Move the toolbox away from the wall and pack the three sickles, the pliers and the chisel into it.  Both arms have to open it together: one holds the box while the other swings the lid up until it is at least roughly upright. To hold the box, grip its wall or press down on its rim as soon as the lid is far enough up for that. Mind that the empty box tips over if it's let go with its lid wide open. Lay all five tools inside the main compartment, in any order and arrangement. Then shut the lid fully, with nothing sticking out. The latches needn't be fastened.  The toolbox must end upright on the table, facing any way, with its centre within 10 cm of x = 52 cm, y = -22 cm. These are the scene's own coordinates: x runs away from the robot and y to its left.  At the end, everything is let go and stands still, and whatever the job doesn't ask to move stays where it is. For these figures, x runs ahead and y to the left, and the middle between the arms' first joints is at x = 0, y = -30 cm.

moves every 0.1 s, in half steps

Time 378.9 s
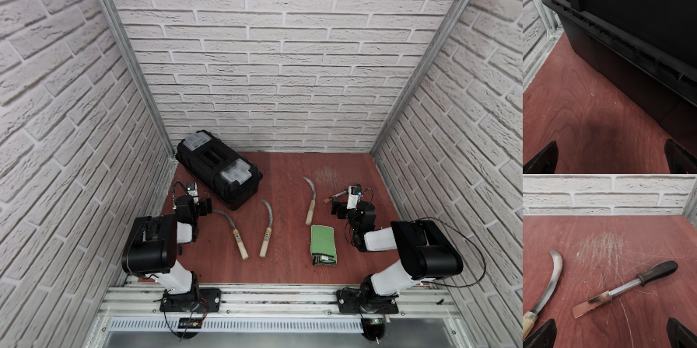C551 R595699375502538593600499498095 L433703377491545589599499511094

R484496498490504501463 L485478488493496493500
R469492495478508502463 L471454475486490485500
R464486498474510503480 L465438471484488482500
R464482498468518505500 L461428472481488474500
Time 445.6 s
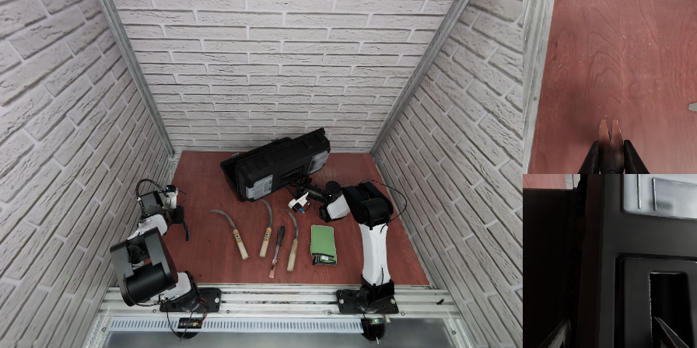C551 R531686387409489540505401485070 L416704361501576565600497502022

L497492506
L497492506
L497492506
L517478524502508502490
L537464542504514502490
L554456557504522502490
L547472541502518500490
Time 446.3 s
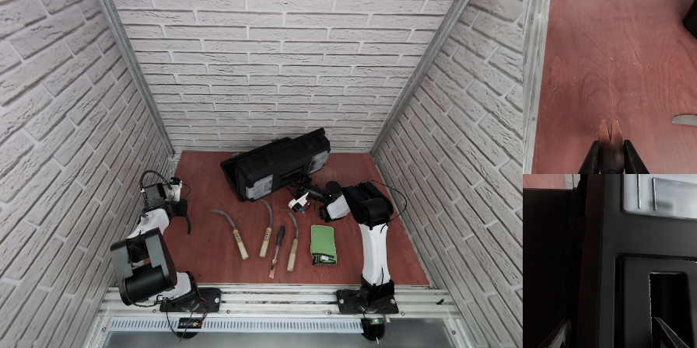C551 R531686387409489540505401485070 L420696368505573568600499494022

L546482535500516498490
L550490535496518496490
L563486546496522496490
L548488539498518496490
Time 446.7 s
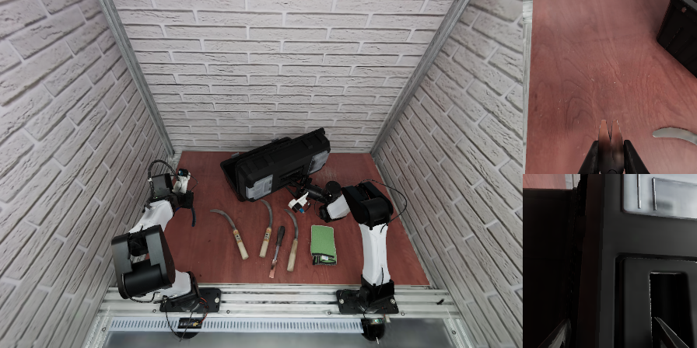C551 R531686387409489540505401485070 L428691375511572568599499485022

L550488537498518496490
L554490539498520496490
L569484549498524496490
L556488538500520496490
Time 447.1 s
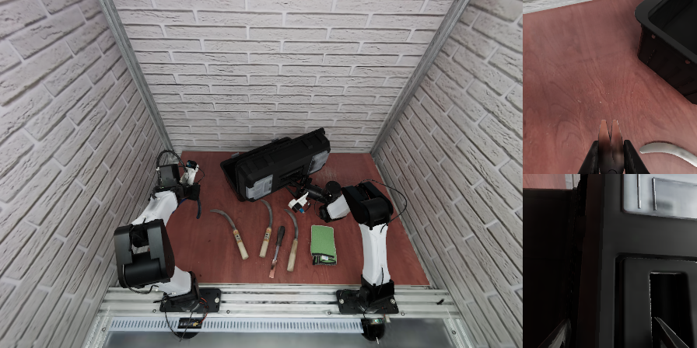C551 R531686387409489540505401485070 L434688381516572568597500477022

L556488536500520496490
L558490538497520494490
L571486549499526494490
L560492538499522494490
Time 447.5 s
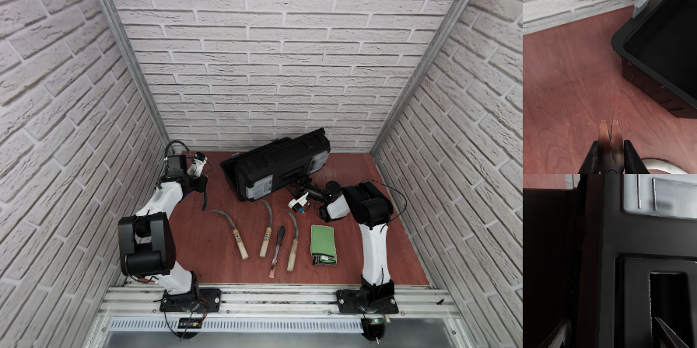C551 R531686387409489540505401485070 L443682389524570567594499467022

L562492536499522494490
L564492538498522496490
L577486548500526496490
L564492536500522496490
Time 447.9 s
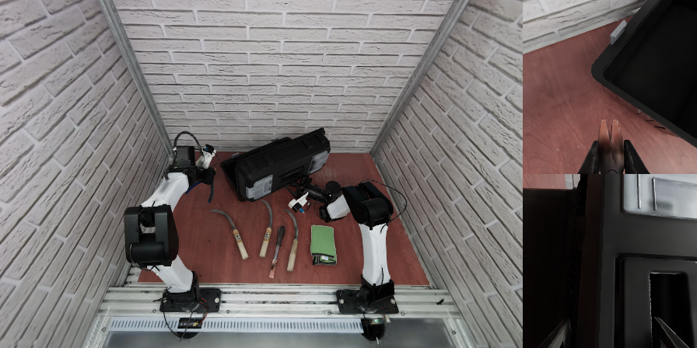C551 R531686387409489540505401485070 L451678395530569566592499460022

L564494534499524494490
L566496533499524494490
L577492544500528496490
L568498533500524496490
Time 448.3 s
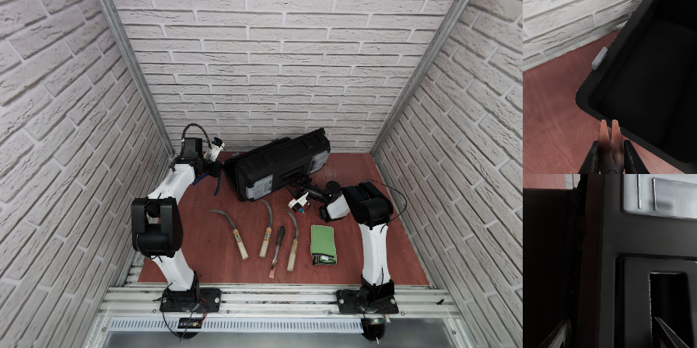C551 R531686387409489540505401485070 L461674402538567564587498450022

L570498531500524496490
L570500533499524494490
L581496542499526494490
L568502531500524496490
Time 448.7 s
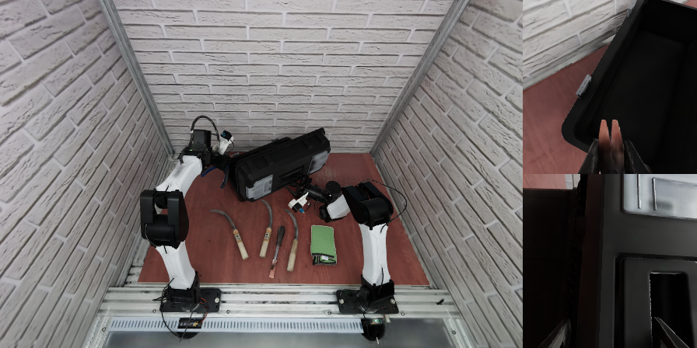C551 R531686387409489540505401485070 L470670408545565561582497443022

L571504529498524496490
L575506528497524494490
L586502539499528494490
L571510527497524494490
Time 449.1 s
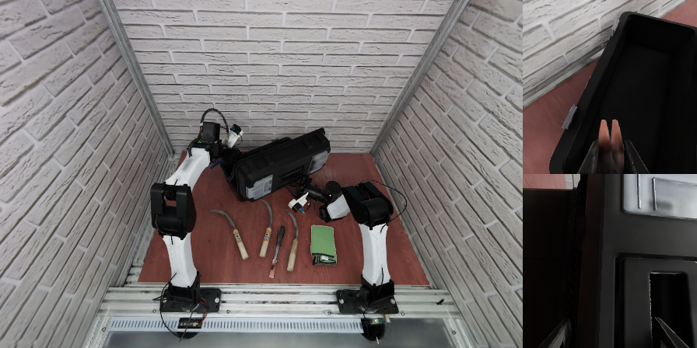C551 R531686387409489540505401485070 L480667415552563558577497436022

L573518525495526494490
L575524526495526494490
L588526535495530494490
L575530522495526494490
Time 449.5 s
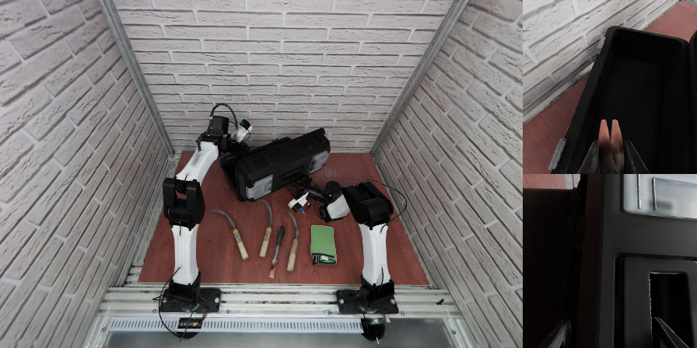C551 R531686387409489540505401485070 L489667421558561554570496429022

L571552511492528497490
L565572505488528497490
L568582513490530497490
L557602502488528497490
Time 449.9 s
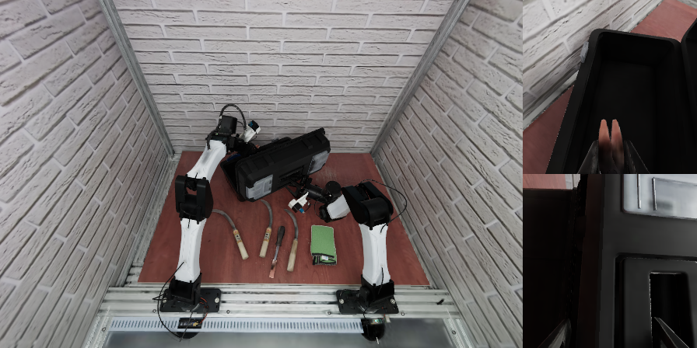C551 R531686387409489540505401485070 L497673425564562546563493422022

L545614487486526499490
L532616479486524499490
L524592481490518499490
L523598486492518499490
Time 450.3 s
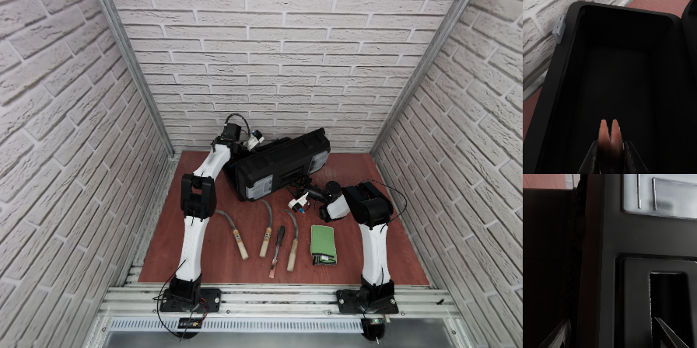C551 R531686387409489540505401485070 L500685423566566538558489419022

L525606487492518499490
L527616487492518499490
L529626487492516499490
L533628487492516499490
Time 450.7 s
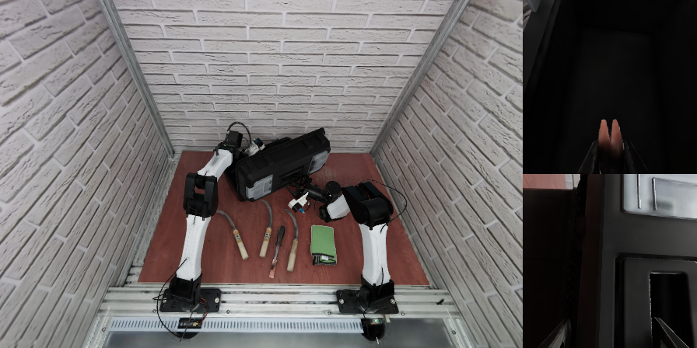C551 R531686387409489540505401485070 L501698423566568533555487417022

L535604490496514496490
L534582495497514494490
L527556493499512494521
L523538492499510494521
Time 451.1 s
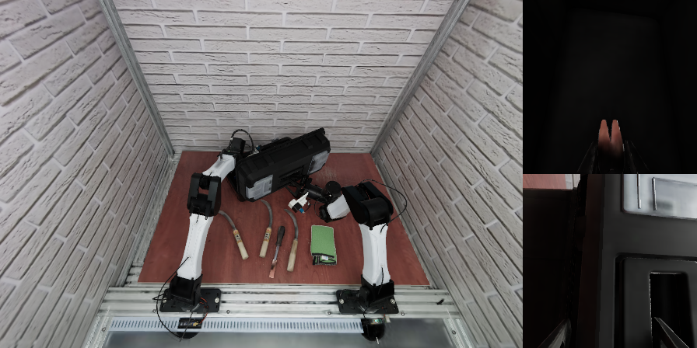C551 R531686387409489540505401485070 L503707423566568531553486416032

L519528492499510494519
L517534488498508496500
L514536484496508498500
L514538484494508499500
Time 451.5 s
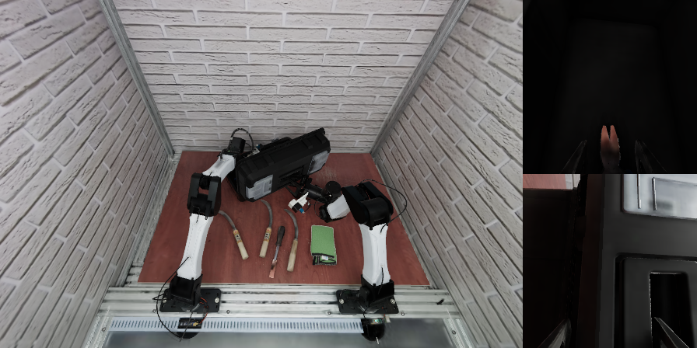C551 R531686387409489540505401485070 L504706424568566532552487416042

L514540480492508499500
L493502469490504501500
L474464458488502505500
L452430445485496510500
L437398438485490512500
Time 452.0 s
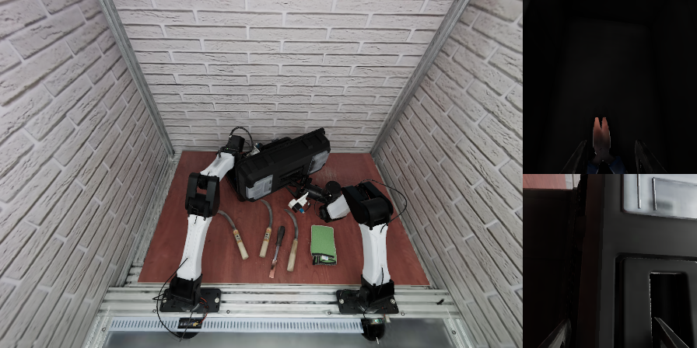C551 R531686387409489540505401485070 L502699420566568531553486416042

L417394432486482516500
L404414425480476516500
L405456421475474515500
L414490422473474511500
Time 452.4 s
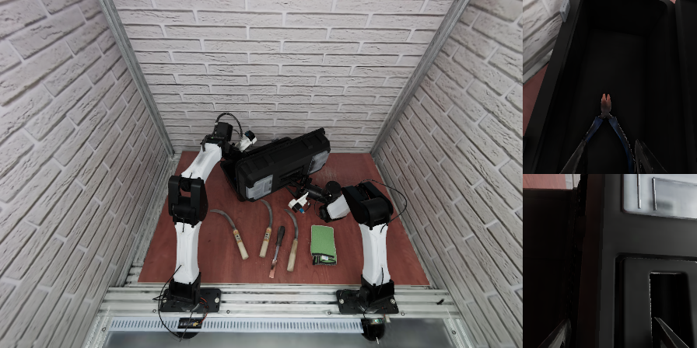C551 R531686387409489540505401485070 L489678413559571538563489423042

L420508426473474509500
L424514427475472507516
L424510427480470504516
L424506425484468504509
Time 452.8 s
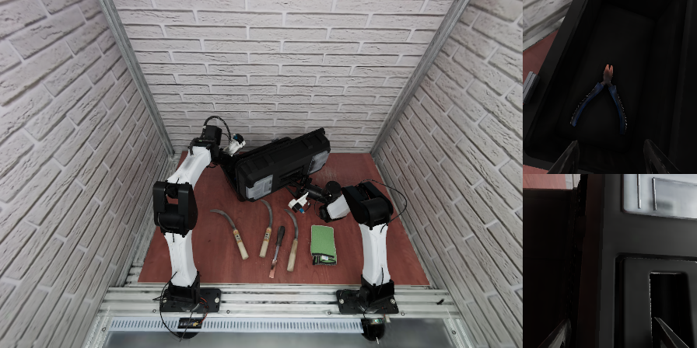C551 R531686387409489540505401485070 L478676402552576539573484434058

L428508427488466503500
L435514430492464503500
L445522435492466501500
L453532432494462501500
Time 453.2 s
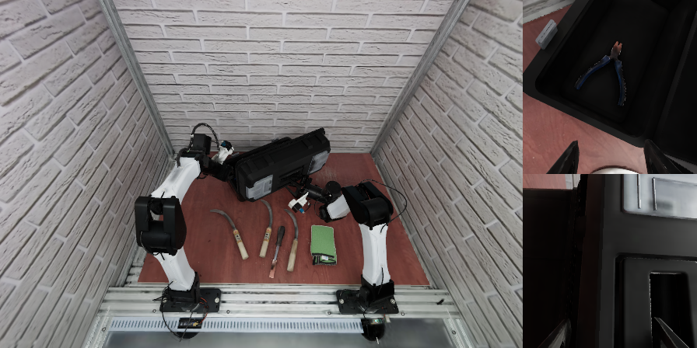C551 R531686387409489540505401485070 L468675390544578545583483447058

L459536432494460501500
L466538439494464503500
L476536440496462502500
L483542437498458504500
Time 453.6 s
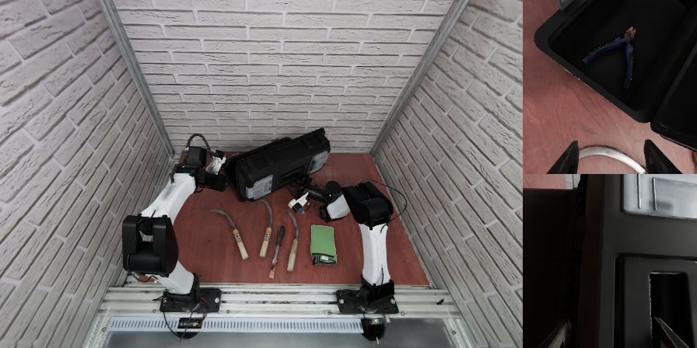C551 R531686387409489540505401485070 L463678379535578551592483464058

L487546437496462504500
L501544436496462504500
L508542439497460506500
L508546439495462507500
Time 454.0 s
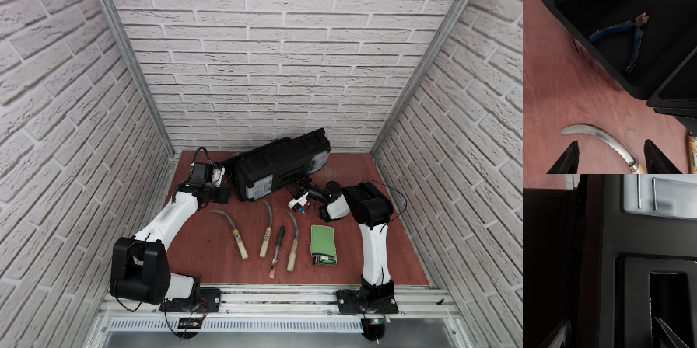C551 R531686387409489540505401485070 L466683368525579556596484479058

L512548436495460507500
L511550434495456509500
L511552433493458509500
L511554431493454509500
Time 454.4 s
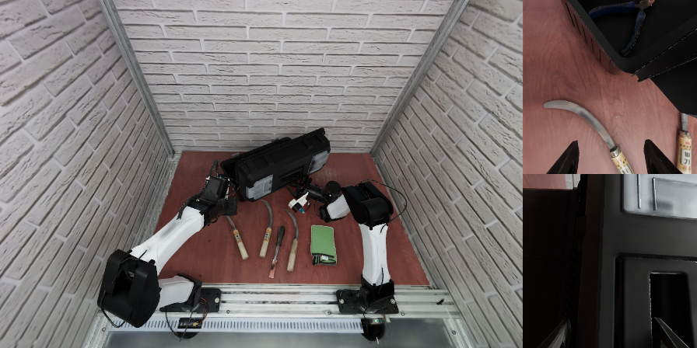C551 R531686387409489540505401485070 L472687358516580558599485493058

L509554429493452511500
L507558427491452513500
L502560423490452515500
L496560422490450515500
